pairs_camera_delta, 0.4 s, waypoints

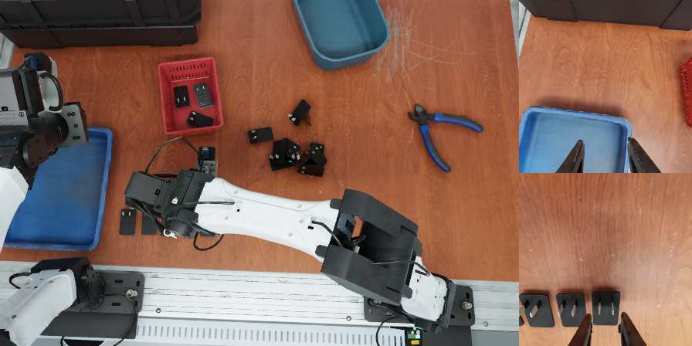R -99 79 823, -2 14 99, 100 6 1, 26. L -334 -97 775, -8 -31 95, 99 -11 5, 37. Camera 855, 2 -26 -96

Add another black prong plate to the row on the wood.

R: position x=+18 y=-13 z=-38 rotation rx=+1.4 ry=-1.6 rz=-2.0 grip=-1 | L: position x=+59 y=-2 z=-1 rotation rx=-5.7 ry=+0.0 rz=-1.6 grip=+1
